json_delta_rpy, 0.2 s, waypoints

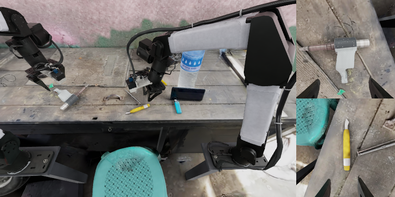R 246 -60 88, -13 28 -95, 92 39 -1, 39. L 299 349 121, -6 -9 -99, -86 52 0, 74. Camera -109 -43 502, 63 -4 -77, -3 -100 2

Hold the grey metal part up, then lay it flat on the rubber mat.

{"right": {"position": {"x": -3.3, "y": 6.3, "z": 1.2}, "rotation": {"roll": 1.1, "pitch": 0.4, "yaw": 1.1}}, "left": {"position": {"x": -0.9, "y": -1.0, "z": -3.3}, "rotation": {"roll": 0.0, "pitch": 0.8, "yaw": -0.8}}}
